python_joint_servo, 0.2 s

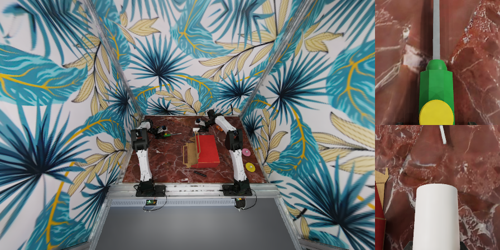R joints 15 141 127 -62 -43 -68, 478 -59 92, -2 70 -71, 100 -2 -5, 33. L joints 11 139 105 -58 45 93, 464 272 15, 10 -69 -72, -99 -15 1, 51. Camera -105 62 890, 63 -2 -78, -1 -100 2
right.servo_j([0.258, 2.465, 2.217, -1.085, -0.746, -1.188])
right.gripper.move(0.033)
left.servo_j([0.192, 2.423, 1.834, -1.008, 0.787, 1.618])
left.gripper.move(0.051)

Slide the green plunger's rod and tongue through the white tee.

right.gripper.move(0.000)
left.servo_j([0.185, 2.416, 1.831, -0.996, 0.793, 1.611])
left.gripper.move(0.050)
